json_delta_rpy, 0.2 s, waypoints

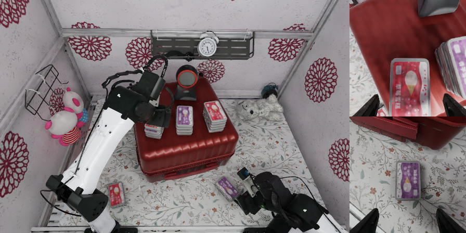R 137 -194 107, 47 35 -81, 59 -80 0, 80. L 329 137 333, 53 -14 -84, -23 -97 1, 86. Camera -121 77 879, 64 -2 -77, -1 -100 1

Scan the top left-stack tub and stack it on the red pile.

{"right": {"position": {"x": -0.1, "y": -0.1, "z": -0.1}}, "left": {"position": {"x": 6.1, "y": -2.1, "z": -12.1}, "rotation": {"roll": 0.5, "pitch": 0.4, "yaw": -0.6}, "grip": 0.95}}
